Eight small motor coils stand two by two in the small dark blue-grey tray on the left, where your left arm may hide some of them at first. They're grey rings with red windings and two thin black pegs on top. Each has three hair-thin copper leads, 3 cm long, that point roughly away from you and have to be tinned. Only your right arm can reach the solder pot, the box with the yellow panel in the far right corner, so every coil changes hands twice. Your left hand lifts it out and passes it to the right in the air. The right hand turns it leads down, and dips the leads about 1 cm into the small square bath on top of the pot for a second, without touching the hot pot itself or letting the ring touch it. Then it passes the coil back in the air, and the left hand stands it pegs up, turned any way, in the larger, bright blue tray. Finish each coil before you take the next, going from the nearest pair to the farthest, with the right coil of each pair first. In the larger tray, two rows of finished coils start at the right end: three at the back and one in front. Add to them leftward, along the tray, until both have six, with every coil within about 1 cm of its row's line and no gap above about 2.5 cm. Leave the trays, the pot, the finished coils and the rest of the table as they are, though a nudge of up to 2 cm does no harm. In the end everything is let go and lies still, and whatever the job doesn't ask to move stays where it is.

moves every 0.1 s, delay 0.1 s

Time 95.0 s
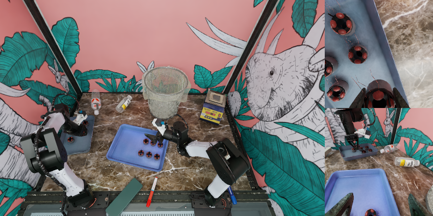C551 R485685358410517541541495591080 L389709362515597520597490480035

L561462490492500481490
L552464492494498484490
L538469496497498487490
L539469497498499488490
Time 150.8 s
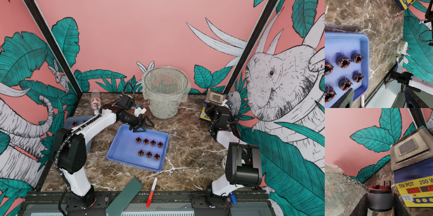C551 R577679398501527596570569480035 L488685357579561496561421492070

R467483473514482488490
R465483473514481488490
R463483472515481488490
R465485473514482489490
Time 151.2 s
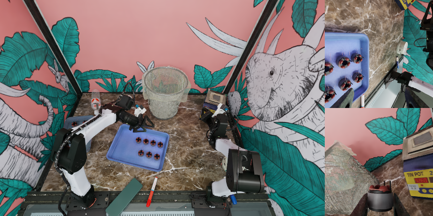C551 R568680390487520597577563497035 L488685357579561496561421492070

R464488473513482488490
R463488473514481488490
R465489474513483489490
R463492473513482488490
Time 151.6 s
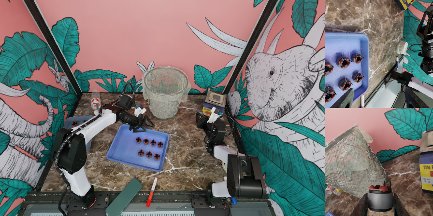C551 R559681383475516595581557512035 L488685357579561496561421492070

R462493473514482488490
R465493475513483489490
R464495475513483489490
R463495475514482489490
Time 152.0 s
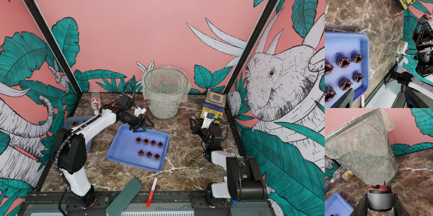C551 R547684375458512590582548532035 L488685357579561496561421492070

R465496476513484490490
R464499476512483489490
R462503477512483489490
R466505479510484490490
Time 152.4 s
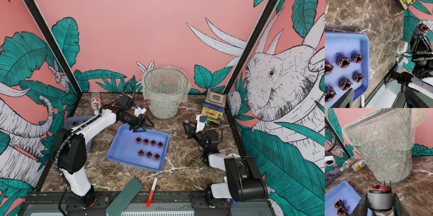C551 R536684369445508583579537549035 L488685357579561496561421492070

R464508479510484489490
R463507479510483489490
R466506480510484490490
R464508481510484490490
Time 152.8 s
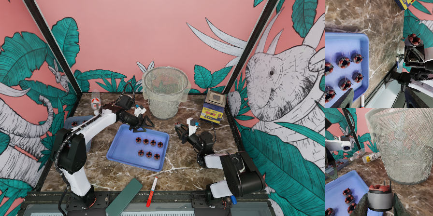C551 R526686365434508575574527562035 L488685357579561496561421492070

R463508482510484490490
R465506484509485491490
R463502487510484491490
R461497491512483491490
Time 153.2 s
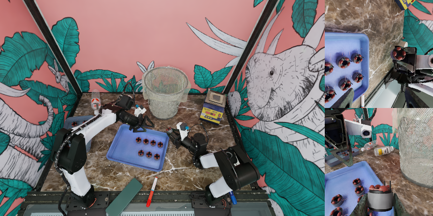C551 R513692358423512562563516576035 L488685357579561496561421492070

R463498492511484491490
R462501493509484490490
R462503494507484489490
R463504495506485489490
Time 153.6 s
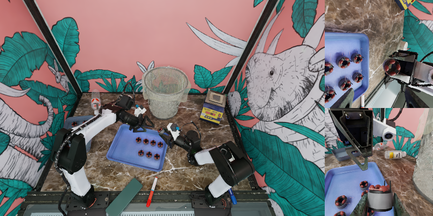C551 R502690357415511552553504585035 L488685357579561496561421492070

R468498499503489492490
R474495501501493494490
R479493504499496496490
R482493505498498497490
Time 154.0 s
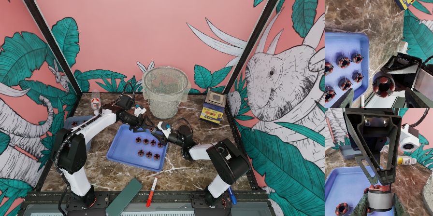C551 R491688357411514542542495591035 L488685357579561496561421492070

R488497505497500497490
R491500504497501497490
R496503503497501497490
R498503502
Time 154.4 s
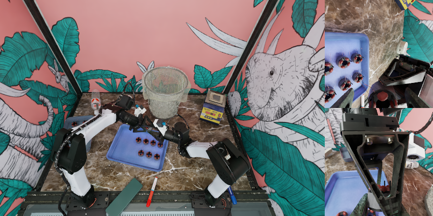C551 R486685358410515541541494591035 L488685357579561496561421492070

R500503501
hold
hold
hold
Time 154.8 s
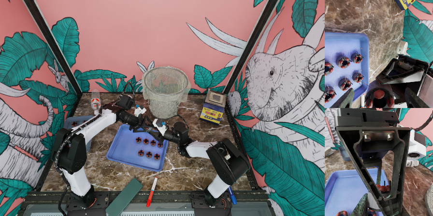C551 R486685358411517541541495591035 L488685357579561496561421492070

hold
R499498501
R499498500
hold
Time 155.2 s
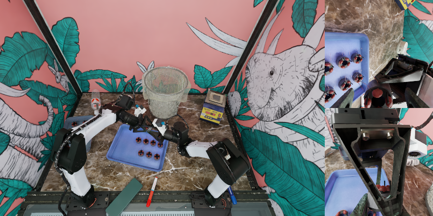C551 R485686358411518541541495591035 L488685357579561496561421492070

hold
hold
L500500500500500500460
L500500500500500500460
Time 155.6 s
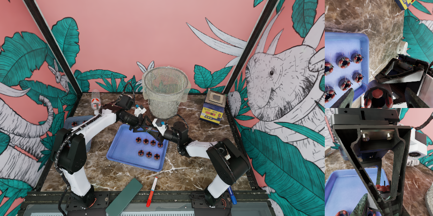C551 R485686358411518541541495591035 L488685357579561496561421492070

L500500500500500500471
L500499500500500500487
L500499499500500500488
L500500499500500500488
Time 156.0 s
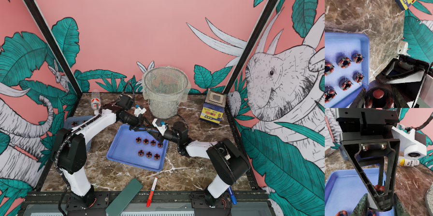C551 R485686358411518541541495591035 L488685357579562496561421492035

R500499500500499501520 L500500500
R500499500500499501520
R500499500500499501515
hold
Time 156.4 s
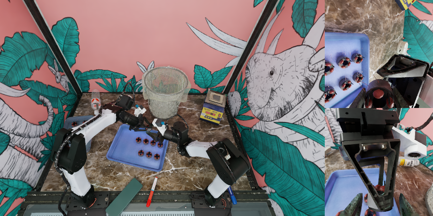C551 R485686358411518541541495591053 L488685357579562496561421492035

hold
hold
R505505499500500500527 L497497501
R510509497500501500527 L495495502
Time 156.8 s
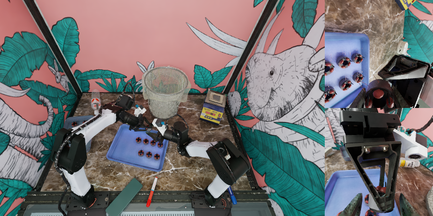C551 R485685358410517540540495592059 L488685357579562496561421492035

R514514495500501499514 L492493502
R519520492 L490491504
R530516494498504498500 L483495497504505505490
R540508496499507499500 L477500490508510510490
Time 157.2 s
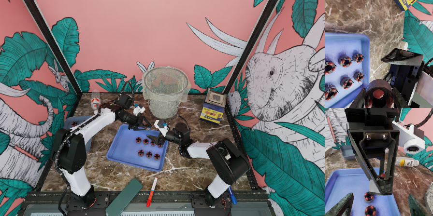C551 R487686357410516541540494591080 L487684358578562496562422492035

R545495499500510500500 L475510482512514514490
R544484502501510500500 L472518479514516517490
R529490500500506499500 L477514483512512514490
R516504497496503498500 L476516481513512515490
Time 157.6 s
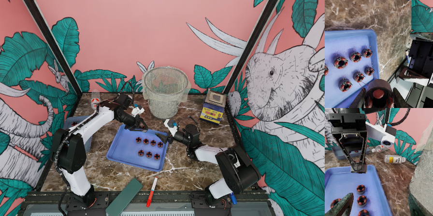C551 R501682359415512551550492586080 L481686355571570493567429477035

R506518494493501497500 L475519479514513516490
R503521493492500496500 L472524477516515518490
R503520494493500497500 L473526476517516520490
R503519494494500497500 L475528477518517520490
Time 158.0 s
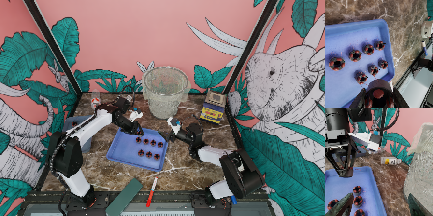C551 R504680360416512552552492585080 L475692350561579494571442461035

R503514495495500498500 L476529480518518521490
R502508497497500498500 L477530485519518520490
R501503499 L477531489520517520490
L479532492521517520490
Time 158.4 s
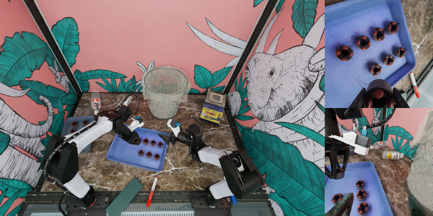C551 R504685359416517551551495586080 L470699343547588495571458443035

R500498500 L480531494521517520490
R500497500 L484531500522517520490
R500497500 L486531503521516519490
L488522506517511514490
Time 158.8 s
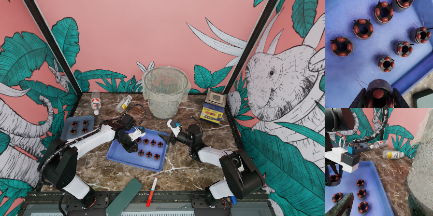C551 R504685358416518551551495586080 L466711338529596502563483424035

L490518508513506510490
L492517509509502506490
L493518506506501505490
L493519503504500504490
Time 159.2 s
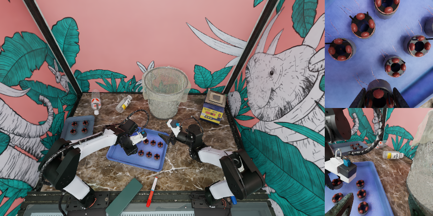C551 R504685358416517551551495586080 L465716339523597510558495418035

L493519501503500504490
L493516500502500504490
L493514501502500505490
L493514501502500505490
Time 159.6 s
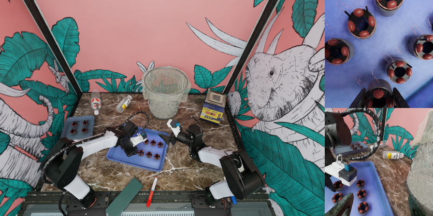C551 R504685358416517551551495586080 L465720340523597511557496418035

L493516500502499505490
L492516498501499505490
L492513498501499505490
L493510498501499504490
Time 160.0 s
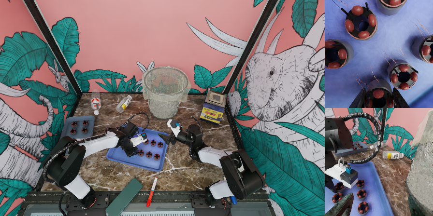C551 R504685358416517551551495586080 L465722340523597512557496418035

L493508498501499504490
L492508498501499504490
L492508497501499505490
L492507497501499505490
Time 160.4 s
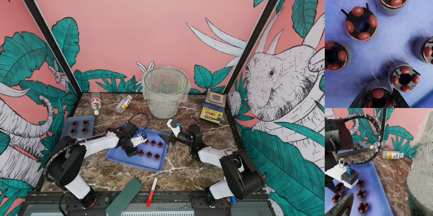C551 R504685358416517551551495586080 L465723340523596512557497418035

L493506497500500504490
L495503499
L497502500
L498501500
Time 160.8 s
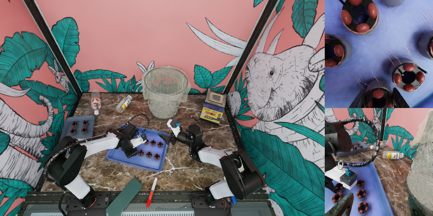C551 R504685358416517551551495586080 L464724340520597513557499418035

hold
hold
hold
L499501499500500500514
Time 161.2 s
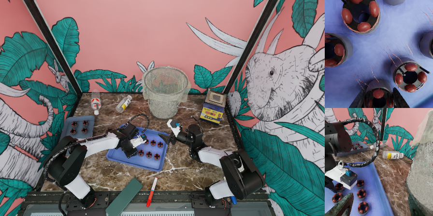C551 R504685358416517551551495586080 L463724340520597513557499418035

L499501499500500500512
L500500499500500500509
hold
hold
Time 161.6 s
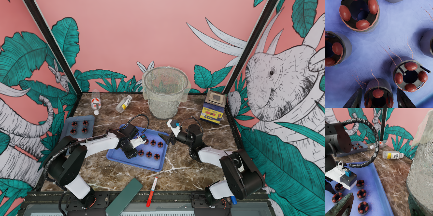C551 R504685358416517551551495586080 L463725339519597512557499418047

hold
L500484501
L500469501
L501460501
L489458509502498499507
L475466512501496500507
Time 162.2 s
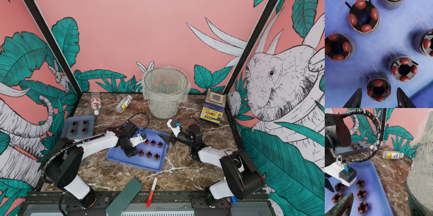C551 R504685358416517551551495586080 L463719340520597513557499418048

L462475512499494501505
L471482508498496500500
L474484509499497499500
L473484512500496498500
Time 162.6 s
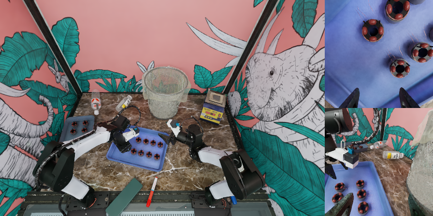C551 R504685358416517551551495586080 L453713344517598513563500423054

L466484516501494498500
L474484514502495497500
L475484514502495497500
L474485515502495497500
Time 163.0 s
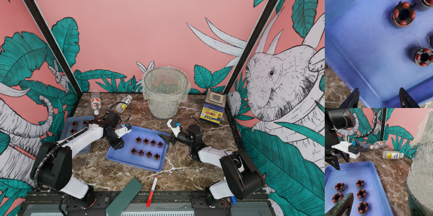C551 R504685358416517551551495586080 L442712348515598514569500428054

L467485518502493497500
L475487515501495497500
R494502500 L475489514501496497500
R488503499500498500500 L473492515500495497500
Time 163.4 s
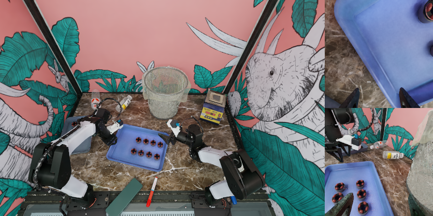C551 R504685358416517551551495586080 L432710352514598517575501434054

R482504499500497500500 L466494517499493497500
R484503500 L474495514499495498500
R483501501502498501500 L476495514500496497500
R483500501502498501500 L473494515500495497500
